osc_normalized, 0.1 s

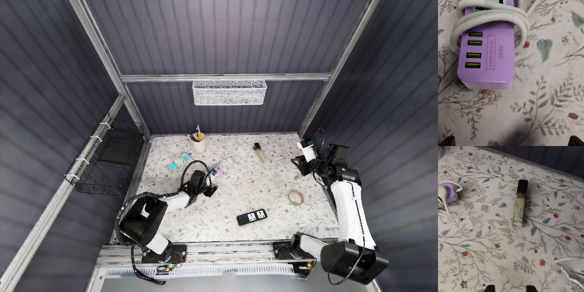R 331 -316 277, 71 34 -61, 43 -90 0, 23. L 338 90 53, 59 -46 -67, -70 -70 -13, 80. Camera -86 49 912, 63 -1 -78, -2 -100 -1

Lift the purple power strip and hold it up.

[0.001, 0.000, -0.008, 0.000, 0.003, 0.005, 0.53, -0.004, 0.003, -0.004, 0.000, 0.000, 0.000, -0.71]
